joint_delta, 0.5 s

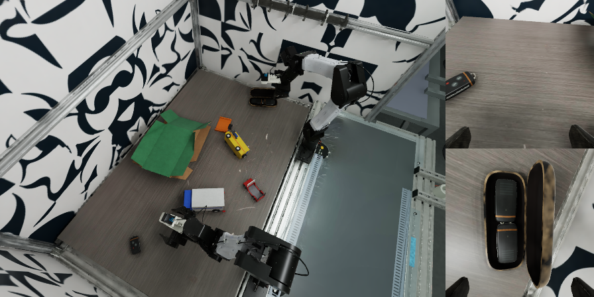R joints -40 82 56 -45 -10 -64, 256 -480 108, 37 -8 -93, 38 -89 23, 92. L joints -1 89 21 44 -3 -3, 385 313 77, 90 6 -42, 8 -100 3, 93. Camera 127 384 944, 22 -45 -87, -90 -44 0

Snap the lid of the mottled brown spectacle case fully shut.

R528560431630507528501 L500500500500500500501
